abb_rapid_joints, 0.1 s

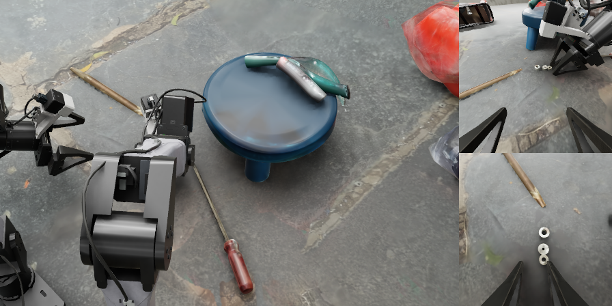R joints 37 119 73 -9 -19 -21, 355 177 18, 22 59 -78, 90 -42 -6, 37. L joints 55 93 37 -20 63 76, 264 294 58, 78 -42 -46, -48 -88 0, 92. Camera 13 -320 856, 43 38 -82, 66 -75 0
T_ROB_R: MoveAbsJ [37.5,118.9,73.1,-9.4,-19.1,-20.6], vmax, fine, tool0;
T_ROB_R: g_MoveTo 36.7;
T_ROB_L: MoveAbsJ [55.0,93.2,37.1,-20.3,62.8,75.6], vmax, fine, tool0;
T_ROB_L: g_MoveTo 92.0;

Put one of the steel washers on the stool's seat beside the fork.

T_ROB_R: MoveAbsJ [37.7,120.4,72.9,-5.4,-15.5,-21.1], vmax, fine, tool0;
T_ROB_R: g_MoveTo 35.6;
